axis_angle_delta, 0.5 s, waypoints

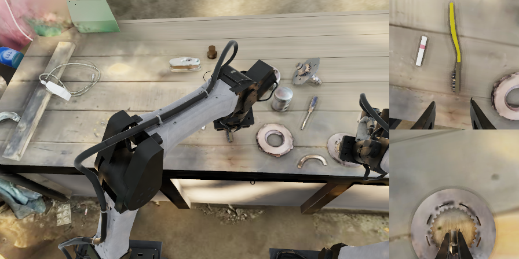R 323 -375 19, 49 -12 -87, -23 -97 1, 8. L 367 -30 90, 30 6 -95, 16 -99 -1, 40. Camera -2 -8 700, 49 11 -86, 6 -99 -9

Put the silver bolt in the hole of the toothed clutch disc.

right position: 0.0 0.0 0.2; rotation: 0.40 -0.74 0.54 1.0; gripper: 0.0
left position: 0.3 -0.1 0.3; rotation: 0.32 -0.80 0.51 2.9; gripper: 4.0
